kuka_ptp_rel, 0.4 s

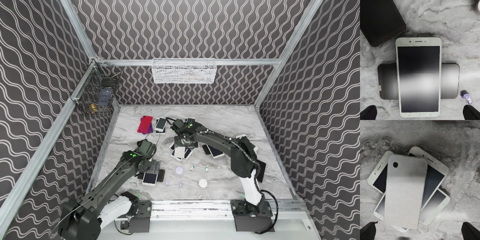R joints 50 121 105 -60 11 47, 326 25 104, 28 5 -96, 2 -100 -5, 89. L joints -27 60 42 -56 -4 -17, 188 226 104, 26 -4 -96, -14 -99 1, 89. Camera -116 61 900, 62 -1 -78, -1 -100 0

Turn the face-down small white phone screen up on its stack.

R: PTP_REL {A1 2.22, A2 6.63, A3 9.94, A4 -3.78, A5 0.42, A6 3.13}
R: GRIP(90.2)
L: PTP_REL {A1 -0.02, A2 0.01, A3 -0.07, A4 0.04, A5 -0.01, A6 -0.02}
L: GRIP(90.2)
